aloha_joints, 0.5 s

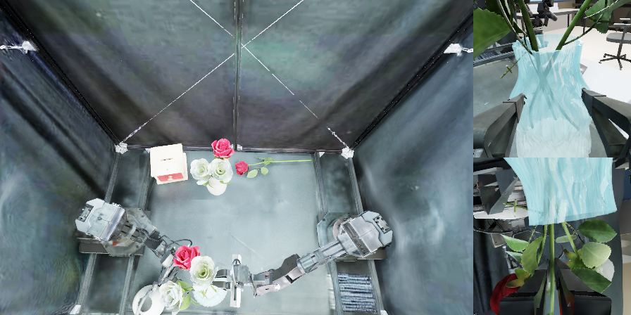R joints 28 12 19 -125 35 146, -181 80 242, 0 99 -15, -98 3 17, 2. L joints -17 11 67 19 -79 -3, -183 124 145, -59 -81 -2, -81 59 -1, 61. Camera -175 4 1149, 44 -1 -90, 2 -100 2
[-0.295, 0.199, 1.171, 0.326, -1.374, -0.054, 1.00, 0.487, 0.212, 0.336, -2.189, 0.615, 2.552, 0.03]

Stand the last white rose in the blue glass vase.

[-0.295, 0.199, 1.171, 0.326, -1.374, -0.054, 1.00, 0.491, 0.223, 0.353, -2.196, 0.634, 2.560, 0.00]
